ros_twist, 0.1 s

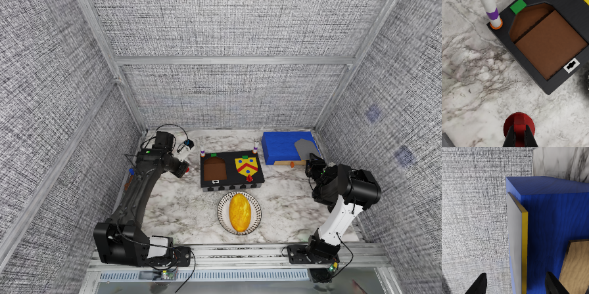R 427 -403 99, 99 -1 -14, -14 1 -99, 54. L 302 232 219, 40 -28 -87, -60 -80 -1, 8. Camera -133 81 889, 63 -1 -77, -1 -100 0

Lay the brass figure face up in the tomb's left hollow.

right_twist: {linear: {x: 0.000, y: 0.000, z: 0.000}, angular: {x: 0.00, y: 0.00, z: 0.00}}
right_gripper: {position: 0.053}
left_twist: {linear: {x: 0.000, y: 0.000, z: 0.000}, angular: {x: 0.00, y: 0.00, z: 0.00}}
left_gripper: {position: 0.000}
